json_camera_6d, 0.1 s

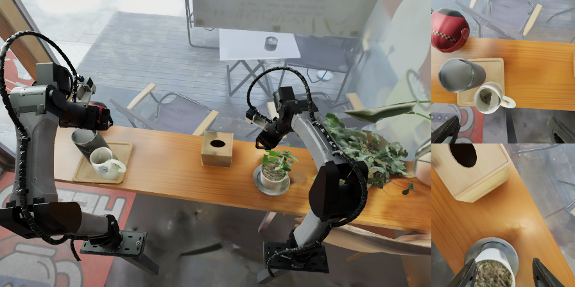R 171 -9 883, -29 34 89, 61 -66 45, 59. L -369 -66 745, 4 9 99, 100 6 -5, 93. Camera 888, 1 -57 -82
{"right": {"position": [0.171, -0.009, 0.883], "rotation": [-0.739, -0.674, 0.013, 0.607, -0.656, 0.449], "gripper": 0.059}, "left": {"position": [-0.369, -0.066, 0.745], "rotation": [0.069, -0.993, 0.091, 0.997, 0.065, -0.045], "gripper": 0.093}}

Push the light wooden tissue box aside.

{"right": {"position": [0.146, -0.013, 0.905], "rotation": [-0.820, -0.565, -0.086, 0.454, -0.736, 0.502], "gripper": 0.058}, "left": {"position": [-0.369, -0.066, 0.745], "rotation": [0.069, -0.993, 0.091, 0.997, 0.065, -0.045], "gripper": 0.093}}
